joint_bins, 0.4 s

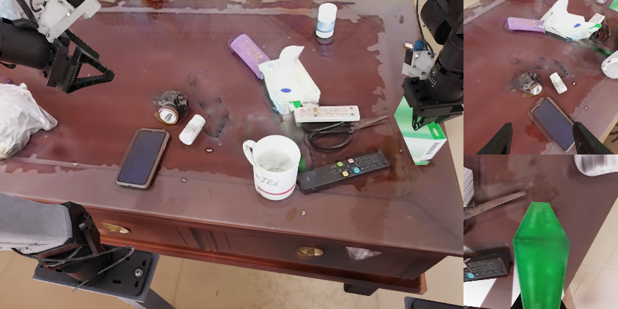R joints 13 105 80 -64 0 -2, 329 -234 75, 1 0 -100, 25 -97 0, 13. L joints 28 71 68 -68 42 63, 269 324 218, 51 -48 -71, -68 -73 1, 63. Camera -109 -10 554, 55 18 -81, 19 -98 -9

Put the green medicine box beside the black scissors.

128 131 121 137 128 128 0 128 128 128 128 128 128 176
